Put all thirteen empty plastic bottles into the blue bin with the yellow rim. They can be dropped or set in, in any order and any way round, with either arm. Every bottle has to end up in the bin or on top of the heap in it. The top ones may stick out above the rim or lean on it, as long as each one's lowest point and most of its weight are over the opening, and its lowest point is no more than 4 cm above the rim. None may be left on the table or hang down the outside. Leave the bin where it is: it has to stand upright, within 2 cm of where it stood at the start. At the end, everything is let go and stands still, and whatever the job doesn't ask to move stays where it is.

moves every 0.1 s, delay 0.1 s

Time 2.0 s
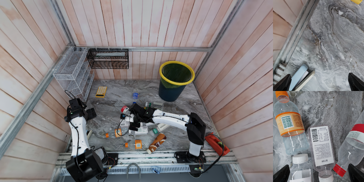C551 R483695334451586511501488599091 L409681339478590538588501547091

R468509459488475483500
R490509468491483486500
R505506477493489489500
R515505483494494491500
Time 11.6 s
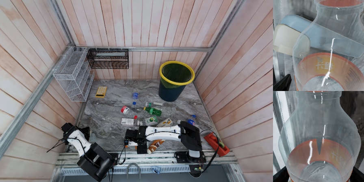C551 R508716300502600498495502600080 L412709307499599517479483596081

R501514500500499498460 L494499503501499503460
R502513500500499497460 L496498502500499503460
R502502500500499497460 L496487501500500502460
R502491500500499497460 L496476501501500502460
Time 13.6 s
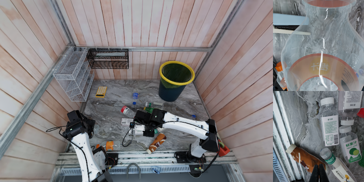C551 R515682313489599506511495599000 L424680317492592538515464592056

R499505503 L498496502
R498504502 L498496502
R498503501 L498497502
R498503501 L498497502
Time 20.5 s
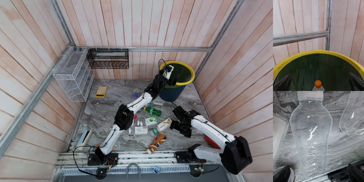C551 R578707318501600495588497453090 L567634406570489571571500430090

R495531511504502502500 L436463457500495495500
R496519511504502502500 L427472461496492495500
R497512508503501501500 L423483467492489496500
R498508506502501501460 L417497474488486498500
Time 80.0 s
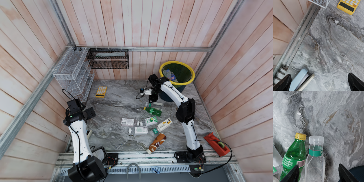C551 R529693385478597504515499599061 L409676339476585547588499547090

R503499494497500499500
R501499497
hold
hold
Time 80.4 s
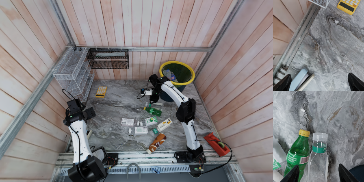C551 R530692383479598501515502599061 L409676339476585547588499547090

R500502500
R500502500
R500502500
R500502500
R500502501
R500502500
R500502500
R500502500
R497518503500503500500
R495533506500506500500
R492542507501506500500
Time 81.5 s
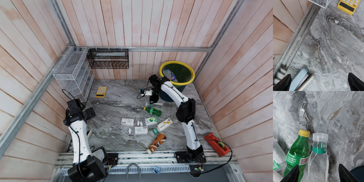C551 R530695382479598500516503599061 L409676339476585547588499547090

R489541510503505501500
R488534512504504501500
R487531511504502501500
R488528508503501500500
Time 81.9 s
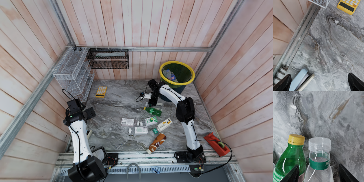C551 R530707384479598501520504598061 L409676339476585547588499547090

R490528504
R492523503
R494518502
R496514501500501499460
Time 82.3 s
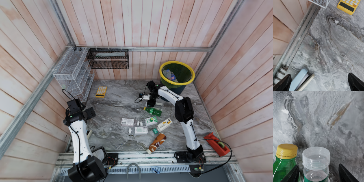C551 R527712385478597503520502598061 L409676339476585547588499547090

R497512500500501498460
R498511499499501498460
R498511498499500498460
R498510498500500498460
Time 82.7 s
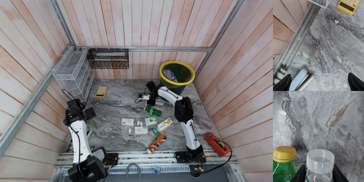C551 R527713385478597503521502598040 L409676339476585547588499547090

R498509498499500498460
R498498498
R499487499
R499465499
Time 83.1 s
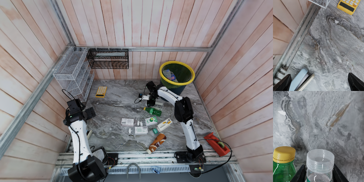C551 R527713385479598503521501598040 L409676339476585547588499547090

R499443499
R503422494506503501490
R510415486510505502490
R518411477514508503490
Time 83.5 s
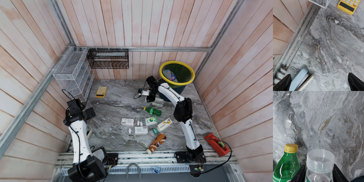C551 R526698388477597508522497597040 L409676339476585547588499547090

R520397480521510506490
R523390485526513510490
R524391491528515512490
R527398498528517514490
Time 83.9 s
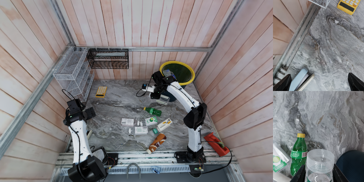C551 R531671381474593526531482593040 L409676339476585547588499547090

R529403503527519515490
R534405508526520516490
R537402510526521517490
R542396516528521519490
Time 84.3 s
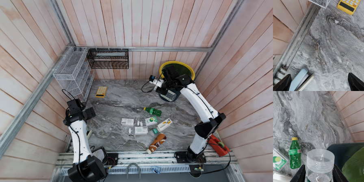C551 R538646380469581549547468582040 L409676339476585547588499547090

R543390518531521520490
R546389521533520520490
R548390525533520520490
R549400535534520521490
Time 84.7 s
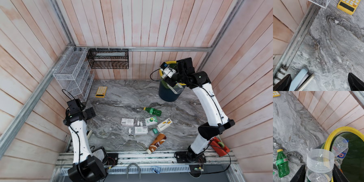C551 R550622387470563571566460563040 L409676339476585547588499547090

R549410544534520521490
R546438558529519521490
R544451566526517521490
R544471567525516524490
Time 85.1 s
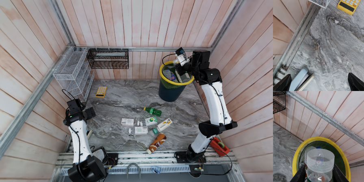C551 R566605400479540589584461538040 L409676339476585547588499547090

R544486563524515526490
R543501552523514527490
R543501543525514528490
R539494533527513526490
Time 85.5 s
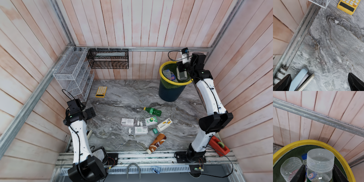C551 R581621421489534593595477519040 L409676339476585547588499547090

R536488526528512525490
R524472515527508518490
R514465507525505512490
R507457502522503507490
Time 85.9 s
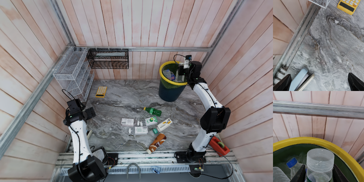C551 R590635429495526597600494506040 L409676339476585547588499547090

R506456499518502504490
R506455497516502503490
R506458497514502502490
R505460496514501501490
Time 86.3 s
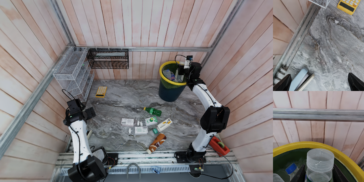C551 R590634430496520598600498505040 L409676339476585547588499547090

R505462496513501501490
R504464496512501501490
R504470495510501501490
R504474495507501501490
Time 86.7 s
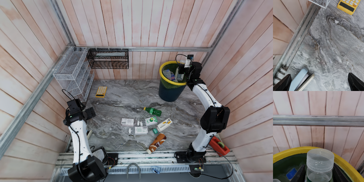C551 R590630431496513599600498504040 L409676339476585547588499547090

R503480495505501500490
R501487496
R500494499
hold
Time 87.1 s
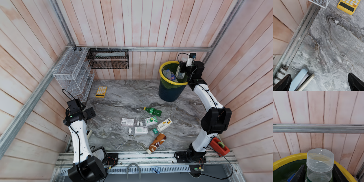C551 R591625429496508600600498504040 L409676339476585547588499547090

hold
hold
R500503501
R500505501
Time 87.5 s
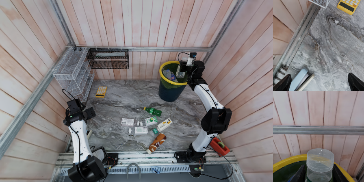C551 R591623429496507600600498504040 L409676339476585547588499547090

R500506501
R500506501
R500506501
R500506501
R500505500498500500540
R500505500499499500540
R500503493499499500540
R499501487499499500513
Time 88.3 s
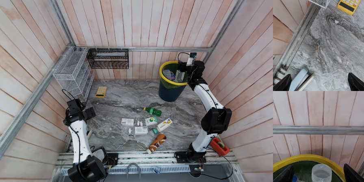C551 R591623429497507600600498503079 L409676339476585547588499547090

R500493468499499500509
R501484452
R494486440495495493500
R487492437491491486500
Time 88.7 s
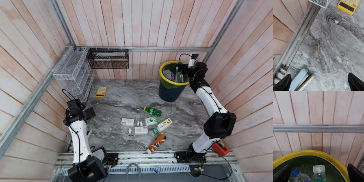C551 R592620420497508600600498503089 L409676339476585547588499547090

R479513439485486478500
R474535442479482472500
R469554445475479469500
R465562445473476467500
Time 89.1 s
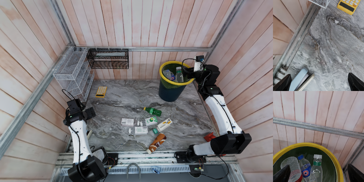C551 R589613399490514599597480513089 L409676339476585547588499547090

R464566445473474467500
R467566444474472467500
R469569445474471468500
R471571445474471469500
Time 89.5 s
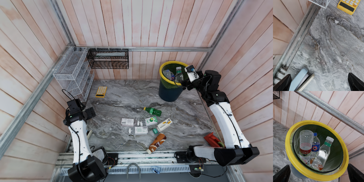C551 R580623383477538590581456539089 L409676339476585547588499547090

R472574447474470469500
R474576447474469470500
R477576450474469471500
R480576451474469472500
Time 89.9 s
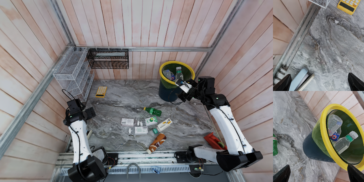C551 R572639369470562573552447567089 L409676339476585547588499547090

R482575453474468473500
R485575454474468472500
R487576456473468472500
R489576456473469472500
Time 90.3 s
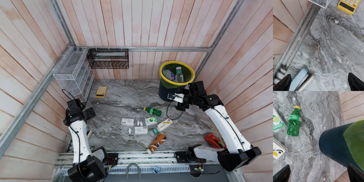C551 R565654357470581551516452586089 L409676339476585547588499547090

R492574457473469472500
R494570456474469472500
R495566457474468472500
R497562457475468472500
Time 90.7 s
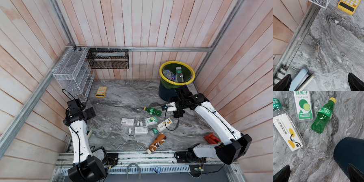C551 R559672348480594526478469593089 L409676339476585547588499547090

R501555460477472475500
R505549462479476478500
R509535469483484483500
R511525475486490488500
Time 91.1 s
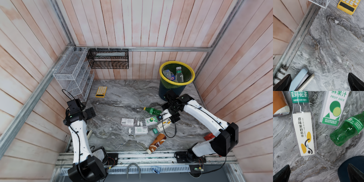C551 R556684342494599510450488586089 L409676339476585547588499547090

R512518478488495491500
R512517478488497492500
R511517478488497492500
R511517478488497492500
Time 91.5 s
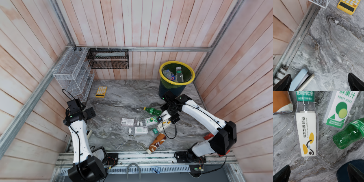C551 R556686341496600509446491584089 L409676339476585547588499547090

R510514481489498493500
R507509486492499495500
R504503491496499498500
R502501495
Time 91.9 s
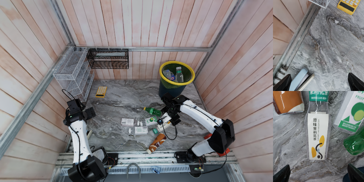C551 R558689337502600500444501583089 L409676339476585547588499547090

R501500498
hold
hold
R499498500
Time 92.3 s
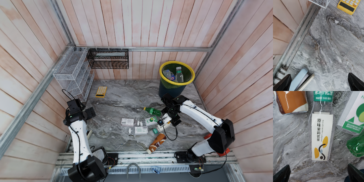C551 R559690336503600499444502583089 L409676339476585547588499547090

R499498500
R499498501
R499498500
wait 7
R502517503500502500500
R504533504500504500500
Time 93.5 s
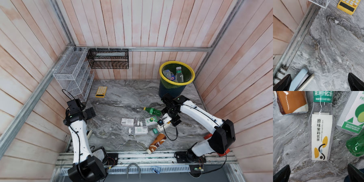C551 R558690336502600499444502583089 L409676339476585547588499547090

R503546505500504500500
R500548508501503501500
R497541512503503502500
R496537513503503501500
